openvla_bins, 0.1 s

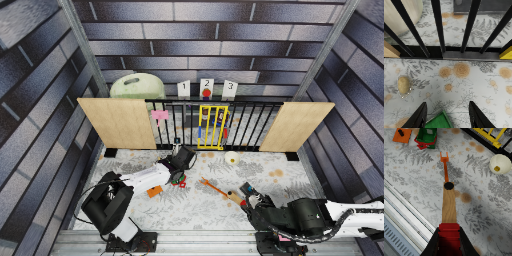R 195 282 674, -40 11 91, 75 -53 39, 23. L -69 149 911, -6 -11 99, 100 -1 6, 52. Camera 886, 1 -64 -77

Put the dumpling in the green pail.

128 128 128 128 128 128 0 113 125 131 127 122 122 141
